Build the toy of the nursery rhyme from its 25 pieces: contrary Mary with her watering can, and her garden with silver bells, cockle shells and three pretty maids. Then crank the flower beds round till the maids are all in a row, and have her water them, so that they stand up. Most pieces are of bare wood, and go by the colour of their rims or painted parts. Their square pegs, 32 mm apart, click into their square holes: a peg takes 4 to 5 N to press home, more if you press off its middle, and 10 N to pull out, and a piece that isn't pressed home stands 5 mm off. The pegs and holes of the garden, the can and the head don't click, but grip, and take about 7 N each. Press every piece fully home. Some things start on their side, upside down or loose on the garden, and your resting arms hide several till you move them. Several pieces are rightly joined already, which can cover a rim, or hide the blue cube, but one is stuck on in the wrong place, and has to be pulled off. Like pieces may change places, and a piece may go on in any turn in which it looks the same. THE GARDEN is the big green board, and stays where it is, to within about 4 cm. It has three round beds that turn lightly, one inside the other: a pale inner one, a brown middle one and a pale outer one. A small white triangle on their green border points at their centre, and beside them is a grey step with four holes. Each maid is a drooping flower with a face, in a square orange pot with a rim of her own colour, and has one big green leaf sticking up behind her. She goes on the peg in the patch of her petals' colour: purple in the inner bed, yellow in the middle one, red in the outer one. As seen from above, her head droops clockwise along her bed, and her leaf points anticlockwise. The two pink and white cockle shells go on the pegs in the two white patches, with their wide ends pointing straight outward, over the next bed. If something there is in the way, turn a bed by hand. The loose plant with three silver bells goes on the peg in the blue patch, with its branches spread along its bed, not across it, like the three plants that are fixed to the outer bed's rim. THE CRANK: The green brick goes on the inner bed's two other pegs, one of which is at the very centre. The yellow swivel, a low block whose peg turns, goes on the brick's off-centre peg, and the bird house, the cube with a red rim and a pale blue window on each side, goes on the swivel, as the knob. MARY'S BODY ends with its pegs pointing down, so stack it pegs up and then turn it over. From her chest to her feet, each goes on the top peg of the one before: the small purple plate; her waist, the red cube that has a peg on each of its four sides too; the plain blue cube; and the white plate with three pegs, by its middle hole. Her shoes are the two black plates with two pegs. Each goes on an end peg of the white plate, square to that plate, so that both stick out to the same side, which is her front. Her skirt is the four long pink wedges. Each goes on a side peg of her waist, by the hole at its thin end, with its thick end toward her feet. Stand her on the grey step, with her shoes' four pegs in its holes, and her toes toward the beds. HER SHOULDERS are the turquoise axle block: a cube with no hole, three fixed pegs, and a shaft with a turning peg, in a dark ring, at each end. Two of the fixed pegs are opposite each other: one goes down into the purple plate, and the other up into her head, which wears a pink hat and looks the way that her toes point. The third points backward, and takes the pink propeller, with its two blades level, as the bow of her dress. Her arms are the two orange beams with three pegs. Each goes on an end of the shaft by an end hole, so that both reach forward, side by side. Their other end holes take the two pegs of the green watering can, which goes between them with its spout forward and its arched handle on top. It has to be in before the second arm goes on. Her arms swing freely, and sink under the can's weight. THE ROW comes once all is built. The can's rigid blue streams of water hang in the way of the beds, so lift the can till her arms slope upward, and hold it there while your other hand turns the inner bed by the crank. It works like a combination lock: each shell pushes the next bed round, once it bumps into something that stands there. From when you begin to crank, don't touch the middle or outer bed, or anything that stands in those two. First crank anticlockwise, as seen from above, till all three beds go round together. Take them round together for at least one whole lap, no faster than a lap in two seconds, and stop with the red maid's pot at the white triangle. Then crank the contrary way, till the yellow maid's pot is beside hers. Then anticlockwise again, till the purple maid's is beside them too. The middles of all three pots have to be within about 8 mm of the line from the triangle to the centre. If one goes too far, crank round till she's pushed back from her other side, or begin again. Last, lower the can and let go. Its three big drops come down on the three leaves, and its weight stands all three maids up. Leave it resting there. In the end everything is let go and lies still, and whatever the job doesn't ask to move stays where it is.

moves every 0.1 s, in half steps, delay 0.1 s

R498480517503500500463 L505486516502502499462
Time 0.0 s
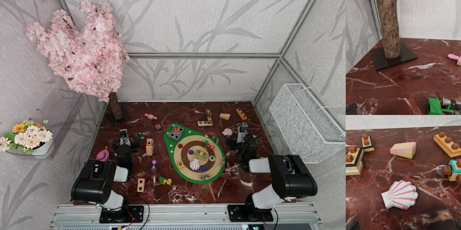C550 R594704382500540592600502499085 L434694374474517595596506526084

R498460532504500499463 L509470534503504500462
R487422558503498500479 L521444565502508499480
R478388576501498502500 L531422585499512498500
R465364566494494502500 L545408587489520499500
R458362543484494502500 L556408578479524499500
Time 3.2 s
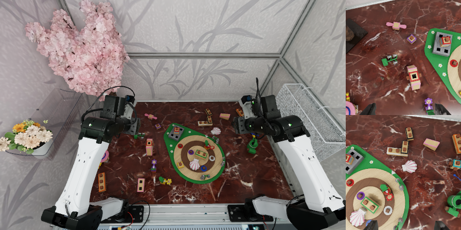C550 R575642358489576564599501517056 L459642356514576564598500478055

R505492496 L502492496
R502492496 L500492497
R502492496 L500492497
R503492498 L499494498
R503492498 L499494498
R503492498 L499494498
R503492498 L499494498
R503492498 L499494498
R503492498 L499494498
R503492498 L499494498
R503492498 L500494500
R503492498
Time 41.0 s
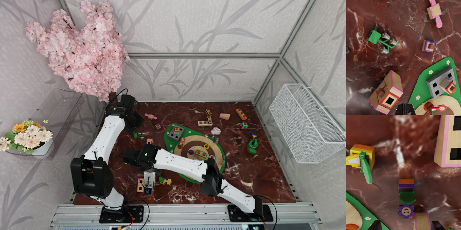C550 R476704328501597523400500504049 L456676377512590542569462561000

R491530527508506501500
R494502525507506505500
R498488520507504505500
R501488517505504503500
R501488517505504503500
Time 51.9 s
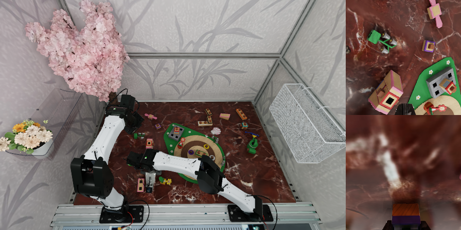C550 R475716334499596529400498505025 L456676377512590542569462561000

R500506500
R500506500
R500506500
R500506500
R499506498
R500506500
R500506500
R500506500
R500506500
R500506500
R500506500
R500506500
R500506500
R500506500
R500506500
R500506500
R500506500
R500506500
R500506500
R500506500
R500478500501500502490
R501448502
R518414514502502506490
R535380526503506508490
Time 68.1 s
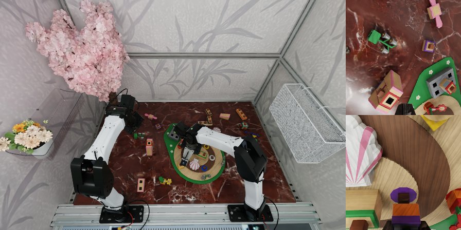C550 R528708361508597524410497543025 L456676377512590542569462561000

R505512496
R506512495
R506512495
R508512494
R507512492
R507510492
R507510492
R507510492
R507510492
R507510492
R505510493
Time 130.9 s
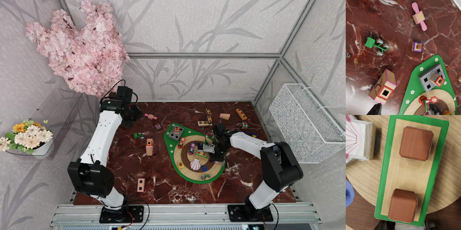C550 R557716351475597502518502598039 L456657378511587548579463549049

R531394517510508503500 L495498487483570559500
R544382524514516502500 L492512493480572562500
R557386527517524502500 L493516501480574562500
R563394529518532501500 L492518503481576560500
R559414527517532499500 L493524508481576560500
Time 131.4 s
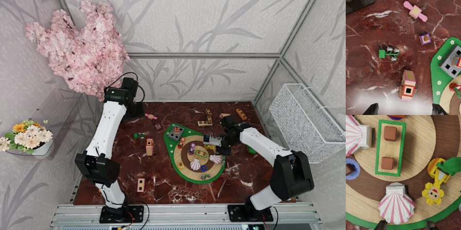C550 R564698355474596513529495596039 L457657379501592539599494513051

R554426526516530498500 L493528511480576559500
R539442520514524499500 L494536515478576556500
R530450519513518500500 L494540518475576555500
R517466515510510500500 L494546518474576554500
R507476515508504501500 L495548519471576553500
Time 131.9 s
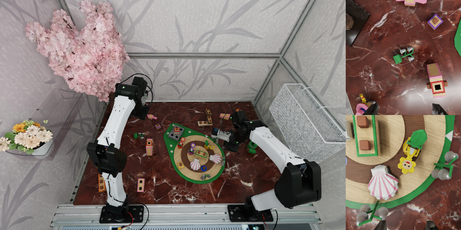C550 R571692357478596519541492591039 L458663383488595530592522467051

R504478515508502501500 L495554519468576550500
R504478515508502501500 L493556521465576550500
R501478514508502501500 L491566517461576548500
R501478514508502501500 L491572517459574548500
R504478515508502501500 L487582515455572546500
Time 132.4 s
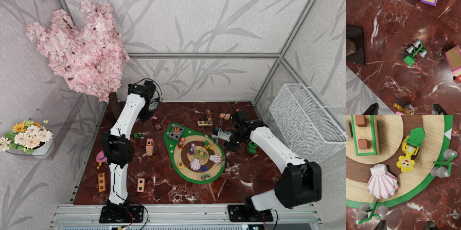C550 R571692357478596519542492590039 L458675388474595519561532427051

R504478515508502501500 L483588514452572543500
R504478515508502501500 L473600508447566539500
R504478515508502501500 L467608503446560538500
R504478515508502501500 L459608496446546532500
R504478515508502501500 L452606487448534528500
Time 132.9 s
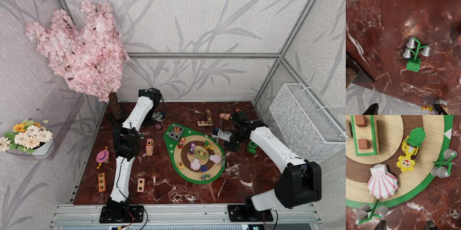C550 R571692357478596519542492590039 L456695391459591504524515404051

R503478513508502501500 L455584485459520519500
R501478514508502501500 L455562482468510515500
R501478514508502501500 L469530489482504509500
R503478513508502501500 L482510494492502506500
R503478513508502501500 L489506493494502505500
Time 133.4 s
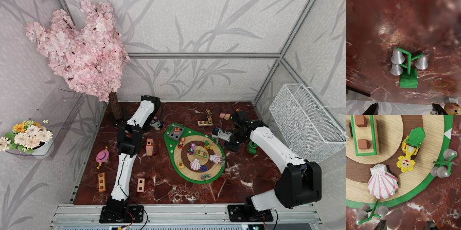C550 R571692357478596519542492590039 L451705390454589495516503401051

R503478513508500501500 L491506492494502505500
R503478513508500501500 L490504490492502506500
R501478514508500501500 L490504490492502506500
R503478513508502501500 L489504489492502506500
R503478513508502501500 L489504489492502506500
R501478514508500501500 L490504490492502506500
R503478513508500501500 L490504490492502506500
R503478513508500501500 L489504489491502505500
R503478513508500501500 L491504489491502505500
R501478514508500501500 L490504487491502505500
R503478513508500501500 L489504489492502506500
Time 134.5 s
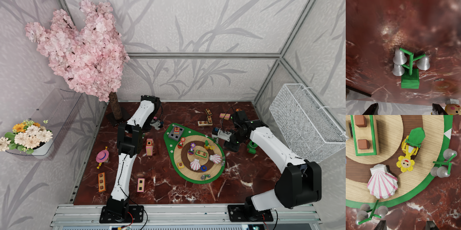C550 R571692357478596519542491590039 L451705391454589495516503401051

R503480513506500501500 L489504489492502506500
R502484509 L489504489492502506500
R502486509 L490504487492502506500
R502490506 L490504487491502505500
R504492505 L491504489491502505500
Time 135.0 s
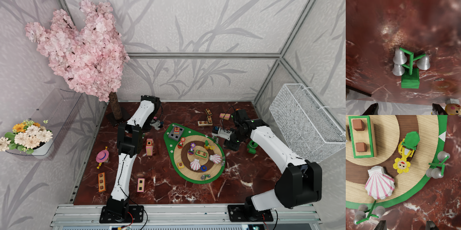C550 R571690358478595521542490590039 L451705391454589495516503401051

R504490505 L491504489492502503500
R504492505 L491504489492502503500
R501492504 L491504489492502503500
R501492504 L491504489492502503500
R501492504 L493504491492502503500
R501492504 L493502491494502505500
R501492504 L493502491494502505500
R501492504 L493502491494502505500
R501492504 L493502491492502503500
R502494503 L493504491492500503500
L493504491494500502500
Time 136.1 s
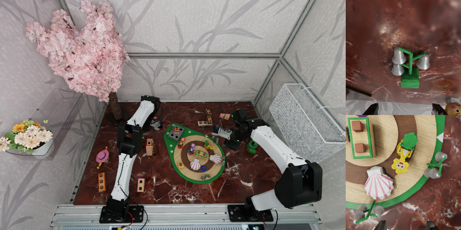C550 R571689359478595522543489590039 L451705391453588495515503401051

L493504491494500502500
L493504491494500502500
L493502491494500502500
L493502491494500502500
L485516491494500502500
L476528489494500502500
L470536491
L470530498
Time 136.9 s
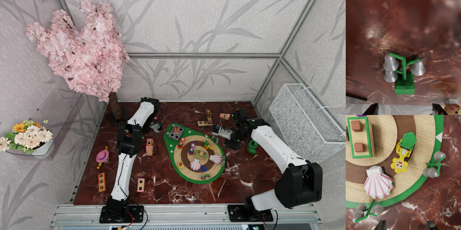C550 R572689359478595522542489590039 L448711387452587489516496401051

L478512507507500499500
L486500511510502500500
L494488512510502497500
L498486507508500497500
L501480507508500497500
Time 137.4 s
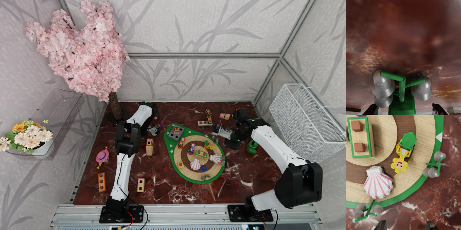C550 R572689359478595522542489590039 L445716388451587490515497401051

L499478506506500498500
L498478504
L500478503
L500478503
L500478503
L500478503
L500478503
L500478503
L500482503
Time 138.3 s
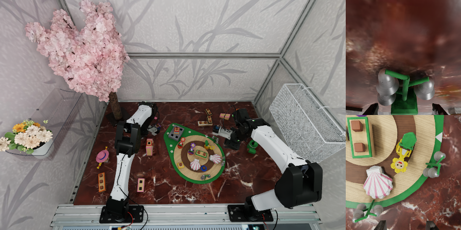C550 R572689359478595522542489590039 L445714388452587492515500401051

L498490501
hold
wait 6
L496508498
L490518497
L490522497
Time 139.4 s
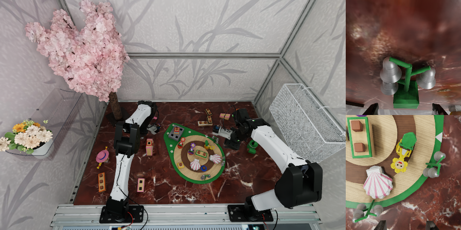C550 R572689359478595522542489590039 L444714388452587492515499401051

L490524497
L496516501
L500510503
L501506504
L500504503
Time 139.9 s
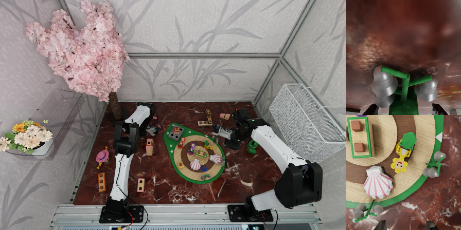C550 R572689359478595522542489590039 L443716388452587491515499401051

L501504502
L501504502
L500504500
L500504500
L500504500
L500504500
L500504500
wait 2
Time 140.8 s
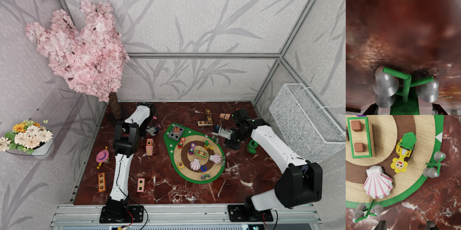C550 R572689359478595522542489590039 L443716388452587492515499401051

hold
hold
hold
hold
L500500500500500500460
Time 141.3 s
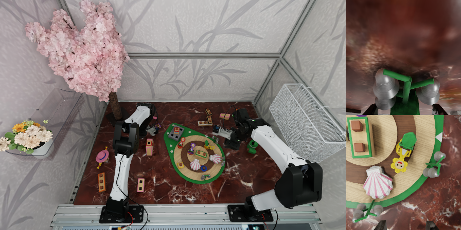C550 R572689359478595522542489590039 L443716388452587492515500401051

L500500500500500500460
L500500500500500500466
L500500500500500500475
L500500500500500500475
L500500500500500500475
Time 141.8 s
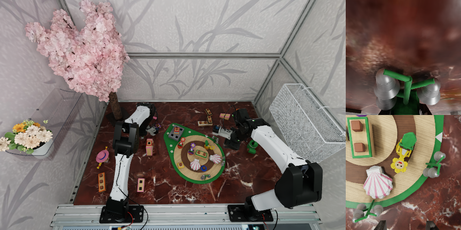C550 R572689359478595522542489590039 L443716388452587493515500401026

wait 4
L501476502503500500490
L500452503504502499490
L501404507514500499490
L502364509524500499490
L500330503538494500490
L497314490545490503490
L495316474553480506490
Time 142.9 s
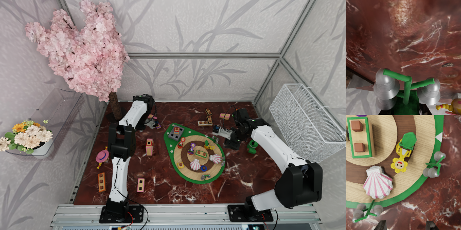C550 R572689359478595522542489590039 L443688389454588511518521404026

L491324466559472507490
L494348459563464506490
L493368455565458502490
L490398455566452499490
L488416459568450495490
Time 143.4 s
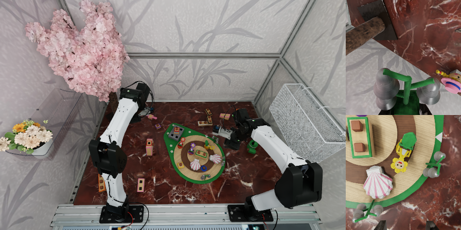C550 R572689359478595522542489590039 L441660379450580533534553422026

L490434467571448493490
L491442476575448489490
L492454483579446484490
L493462488582446481490
L494476492582446479490
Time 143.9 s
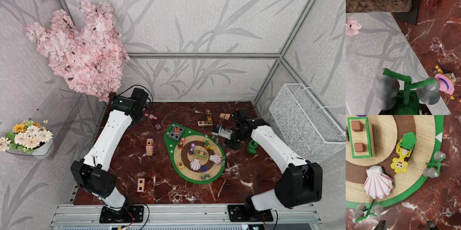C550 R572689359478595522542489590039 L438650367443567547557574464026

L495484497583448476490
L496500501585448472490
L498508504586448471490
L502524509588448469490
L504532512588450466490
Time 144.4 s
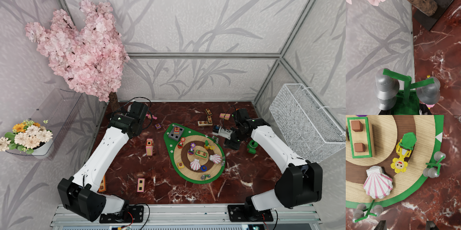C550 R572689359478595522542489590039 L436655362438557554571570507025

L505550513590450465490
L505560513593452463490
L508584514593452460490
L508600514595454459490
L510618513590456460490
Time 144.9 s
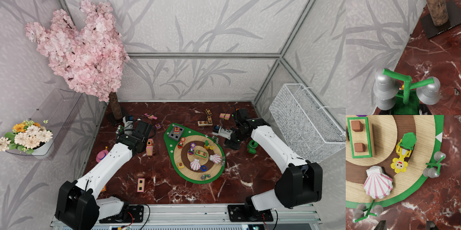C550 R572689359478595522542489590039 L435676358433546558574545550025

L510630513586458461490
L511630514575464466490
L510626513563470471490
L510600515554476478490
L511582517545482483490
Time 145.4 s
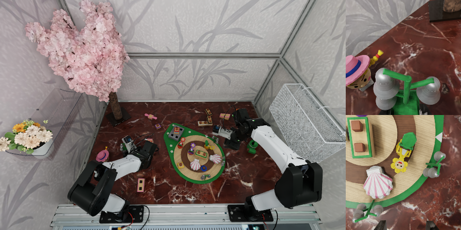C550 R572689359478595522542489590039 L435709355428542556566515574025

L510554520537486489490
L510538515529490492490
L508512517523494497490
L507498515517496499490
L504492512512496503490
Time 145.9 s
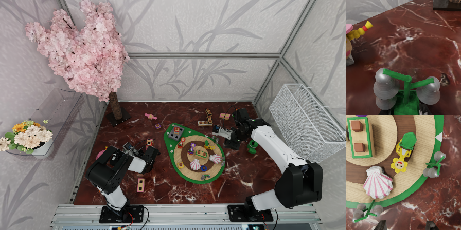C550 R572689359478595522542489590039 L436716357429540558564502577025

L503494508508496504490
L502494506508496504490
L502494506507498505490
L502494506507498505490
L502496506507498505490
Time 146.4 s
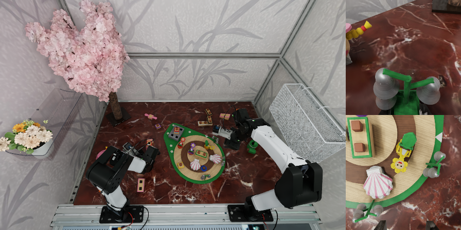C550 R572689359478595522542489590039 L436715357429540558563501577025

L502496506507498505490
L501496504505498506490
L501496504505498506490
L501496504505498506490
L500496503505498506490
L500496503505498506490
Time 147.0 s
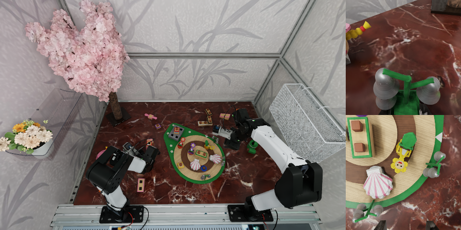C550 R572689359478595522542489590039 L436715358429540558563500577025

L500496503503498508490
L501504502503498508490
L501510502503498508490
L501510502505498509490
L501512502503498508490
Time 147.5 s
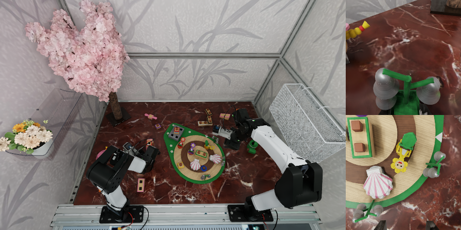C550 R572689359478595522542489590039 L436716358429540558563499577025

L501510502503498508490
L500508500503498508490
L500508500503498508490
L500506500503498508490
L499504498503498508490
